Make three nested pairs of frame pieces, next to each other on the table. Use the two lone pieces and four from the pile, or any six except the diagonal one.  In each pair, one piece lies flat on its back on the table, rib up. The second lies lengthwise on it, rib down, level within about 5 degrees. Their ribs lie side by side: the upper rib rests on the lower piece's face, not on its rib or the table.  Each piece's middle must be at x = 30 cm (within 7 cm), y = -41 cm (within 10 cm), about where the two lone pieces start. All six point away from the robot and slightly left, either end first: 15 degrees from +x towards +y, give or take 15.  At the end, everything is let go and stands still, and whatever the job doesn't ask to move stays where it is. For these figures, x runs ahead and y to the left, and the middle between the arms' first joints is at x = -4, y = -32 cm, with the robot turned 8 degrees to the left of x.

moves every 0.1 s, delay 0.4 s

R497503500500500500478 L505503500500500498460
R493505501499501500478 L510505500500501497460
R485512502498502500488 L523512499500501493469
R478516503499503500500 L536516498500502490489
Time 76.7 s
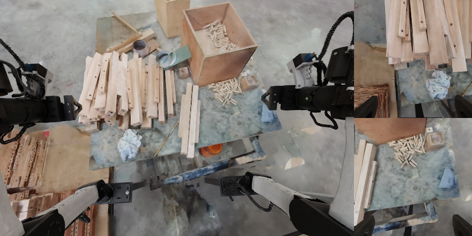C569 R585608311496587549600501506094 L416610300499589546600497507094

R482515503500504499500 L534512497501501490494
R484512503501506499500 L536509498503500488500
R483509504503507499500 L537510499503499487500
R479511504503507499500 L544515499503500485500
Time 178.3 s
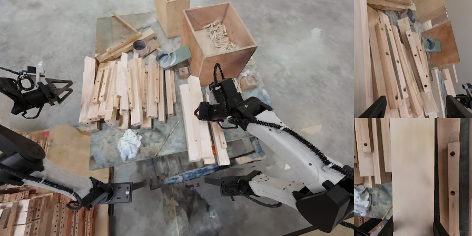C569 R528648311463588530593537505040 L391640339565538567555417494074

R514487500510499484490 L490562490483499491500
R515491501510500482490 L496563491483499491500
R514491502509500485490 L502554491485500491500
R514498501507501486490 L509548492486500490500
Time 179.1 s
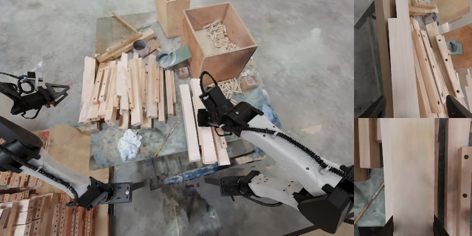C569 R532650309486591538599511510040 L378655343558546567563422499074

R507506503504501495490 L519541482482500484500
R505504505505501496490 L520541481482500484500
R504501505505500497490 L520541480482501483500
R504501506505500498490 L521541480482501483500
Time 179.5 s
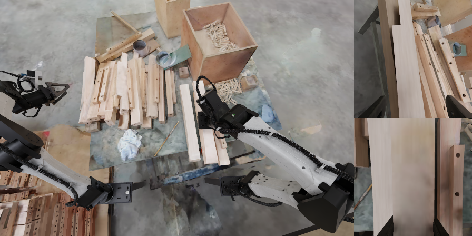C569 R535655308493592538599503510040 L377655345556546569566425497074

R504502505504501498490 L520540479482501483500
R503503505504501498490 L520540479482501483500
R503500505504501498490 L520540479482501483500
R503497505504500498490 L520540480482501483500
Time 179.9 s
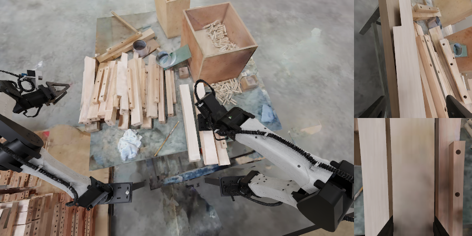C569 R536658307495592538600501510040 L377655345556547569566425498074

R503495505504500498490 L520540480482501483500
R503494505504500498490 L520536480483501484500
R504495505504501498490 L519530480485501486500
R504495504503501498490 L519527481485501486500
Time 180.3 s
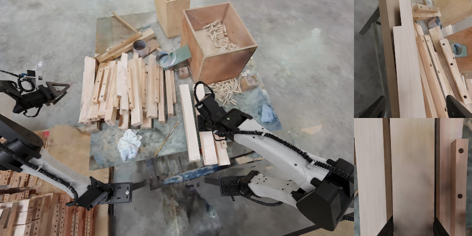C569 R536660307495592539600501510040 L377656345556547568565424498074

R504495504503501498490 L519527481485501486500
R504495504503500498490 L518526481486501487500
R504495504503500498490 L518526481486501487500
R505495504503501498490 L518526481486501486500
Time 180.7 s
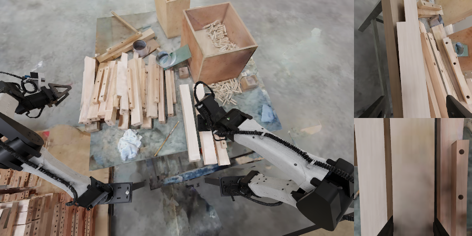C569 R535660308495592539600502510040 L377658345557547568564423499074

R504495504503501498490 L518525482486501487500
R504495504503501498490 L518525482486501487500
R504495504503500498490 L518525482486501487500
R504494504503500498490 L518525482486501487500
R504494504503501498490 L518525482486501487500
R504494504503501498490 L517524483486501487500
R504494504503501498490 L516519484488501489500
R504494504503500498490 L512509487491500491500
R504494504503500498490 L510502489493500493500
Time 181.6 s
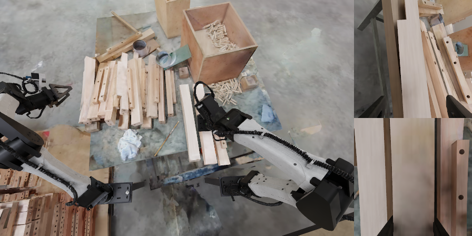C569 R535660308495592539600501510040 L378660344558547567563422501074

R504494503503500498490 L509500490494500494500
R504494503503500498490 L509500490494500494500
R504494503503500499490 L508500490494500494500
R503495503503500499490 L508499491494500494500
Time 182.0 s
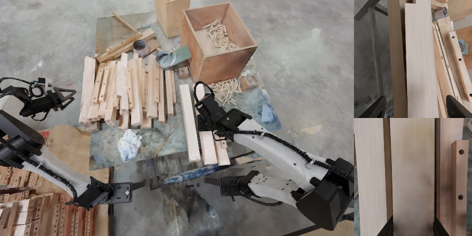C569 R535660308495592539600501510040 L379665343560548564559419505074

R503495503503500499490 L508498491494500495500
R503495503503500499490 L508498491494500495500
R504495503503500499490 L508499491494500495500
R504495503503500499490 L508499491494500494500
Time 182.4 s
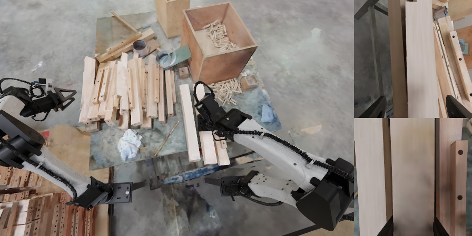C569 R536660308495592540600501510040 L380665342561548564558419505074

R503495502 L508498491494500494500
R503495502 L508498491494500494500
R503494502 L508498491494500494500
R503496502 L510499492494500495500
R503498503 L512499492494500495500
R503503503 L517500493493501497500
R503507504 L520500495493500498500
R503511506 L521499498494500500500
R504513507 L519495502496499502500
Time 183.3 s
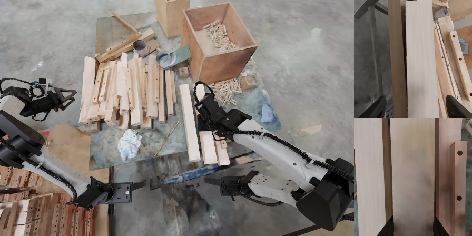C569 R536660308496592540600500510040 L380666342561548563558419506074

R505513507 L513489507499499503500
R507512507 L513492509499499503500
R509509508 L513496509
R510508508 L513497508
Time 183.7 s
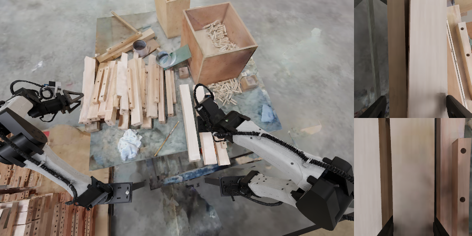C569 R536664308496591540599500510040 L387670342563550559556418510074

R508507507 L505493505499498501460
R506507505 L503491503499498500460
R505505504501501500517 L504488500499499498460
R505504503500501500517 L511491498496500496460
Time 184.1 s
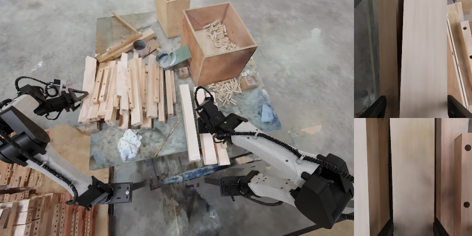C569 R538668309496591541599500510040 L391672345562552558558419510074

R505500503500501500516 L510492497496500496460
R507497500 L510492497497500496460
R508487497498500498500 L510490496497500496490
R508476497498500498500 L510488496497500496490
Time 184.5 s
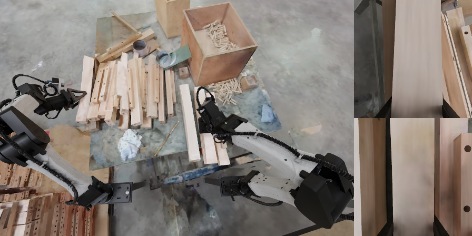C569 R538669310495590543599501510055 L388671346559552561561421509049

R508464498497500499500 L510482495496500496490
R509456498498500501500 L510476495497500496490
R512458496496500504500 L511465492497500496490
R513466492494499506500 L511455490497500496490
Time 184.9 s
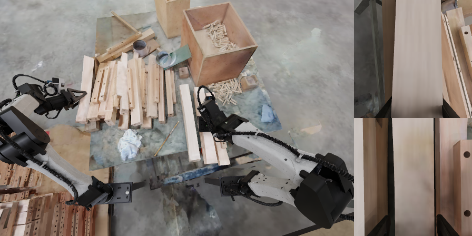C569 R538667311495590543599501511056 L388671346559552561561421509049

R508471491492498508539 L512440485497500496490
R501473491492497510539 L512427481498500497490
R498480490493496508520 L511432485500501497490
R496481490493496508500 L512428486504501498490
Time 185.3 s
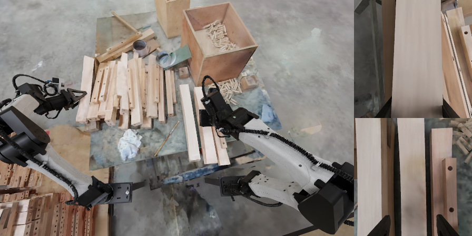C569 R539654314492588547600505509056 L389671345559553560561421510049

R494480490493496508500 L513426485507501500490
R493478493494497509500 L515425483508501500490
R492478494495497510500 L523424481509501501490
R492482494494497509500 L530429480509501500490
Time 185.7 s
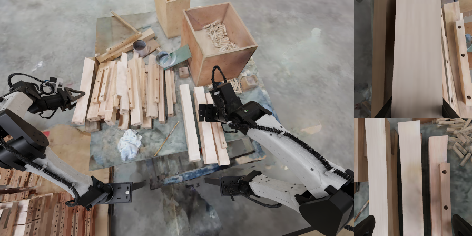C569 R540649315487588545599511509093 L391664341560557556559421517049

R492483494493497509500 L536436478507501499490
R490482495493498510500 L542443480506501498490
R490484496493498510500 L544447481505500498490
R489487495492498509500 L545450482505500498490
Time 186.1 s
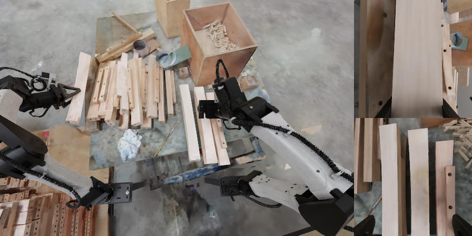C569 R537643316479587544598518510093 L395649337558557558562423514049

R492493494491498507500 L531456488506499498490
R491492494491499507500 L530458491508499499490
R491491495491499508500 L532461492509499500490
R489488496492499509500 L540460490508499501490
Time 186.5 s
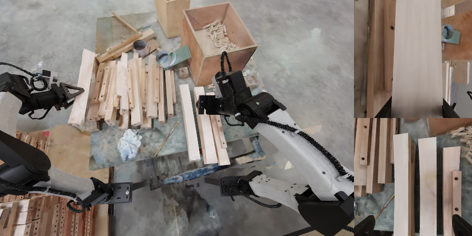C569 R534637318471585544596526512093 L408640330560558556561422515049

R492491495493499508500 L533459494509500501490
R491491495492499508500 L532458495511500501490
R490491496492499509500 L532462495511499501490
R488488498492499510500 L538465492510498501490
